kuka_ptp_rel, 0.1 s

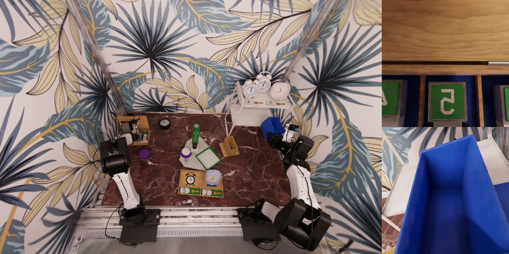R joints -30 64 45 -3 -32 7, 355 -411 245, 94 6 -35, -6 -95 -32, 50. L joints 15 119 73 -6 7 9, 498 421 22, 61 4 -79, 7 -100 0, 20. Camera -94 68 887, 62 -3 -79, -1 -100 3

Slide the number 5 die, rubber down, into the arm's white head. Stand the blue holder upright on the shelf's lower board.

R: PTP_REL {A1 0.20, A2 0.50, A3 0.30, A4 0.23, A5 0.16, A6 0.08}
R: GRIP(37.3)
L: GRIP(6.1)
